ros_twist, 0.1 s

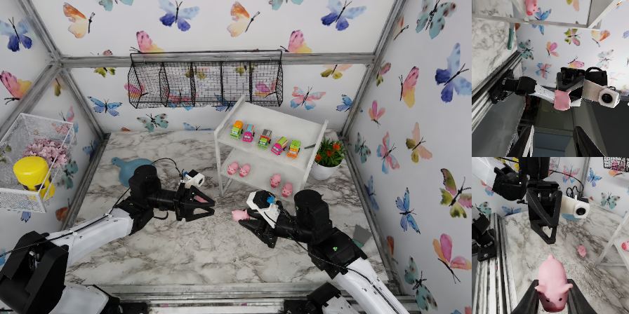R 183 -90 271, 38 86 -34, 91 -41 -2, 26. L 223 8 255, -18 -98 -6, 9 -8 99, 39. Camera -122 -61 893, 63 -1 -77, -1 -100 0

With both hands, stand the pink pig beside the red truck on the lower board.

right_twist: {linear: {x: 0.040, y: -0.018, z: -0.028}, angular: {x: 0.00, y: -0.02, z: -0.74}}
right_gripper: {position: 0.022}
left_twist: {linear: {x: 0.076, y: 0.081, z: -0.041}, angular: {x: 0.51, y: 0.34, z: 0.37}}
left_gripper: {position: 0.039}
